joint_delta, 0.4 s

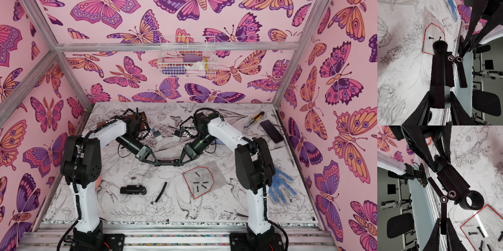R joints 27 117 96 -75 -53 -25, 277 -18 142, -42 69 -59, 54 -33 -77, 9. L joints -13 121 90 -81 56 48, 294 94 114, -39 -76 -51, -55 -25 80, 30. Camera -116 -51 884, 62 0 -78, 0 -100 -1

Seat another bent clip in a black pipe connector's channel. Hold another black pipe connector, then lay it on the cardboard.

R500534519507501498491 L500500500500500500470
